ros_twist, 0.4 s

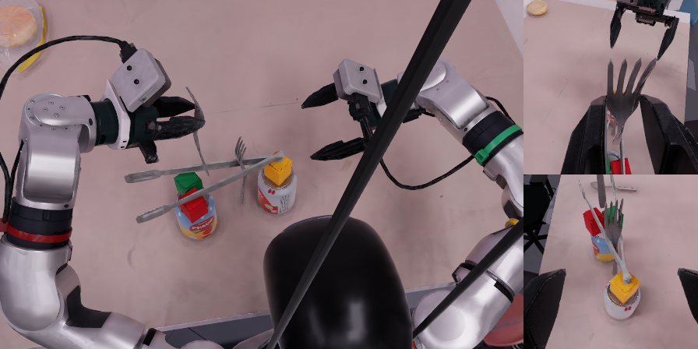R 322 -70 236, 9 88 -47, 100 -10 1, 83. L 313 95 330, 25 -85 -46, -96 -28 1, 24. Camera -105 94 906, 48 -10 -87, -20 -98 0

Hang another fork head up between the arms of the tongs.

right_twist: {linear: {x: 0.000, y: 0.000, z: 0.000}, angular: {x: 0.00, y: 0.00, z: 0.00}}
right_gripper: {position: 0.084}
left_twist: {linear: {x: 0.017, y: -0.019, z: -0.119}, angular: {x: 0.02, y: 0.01, z: -0.12}}
left_gripper: {position: 0.000}
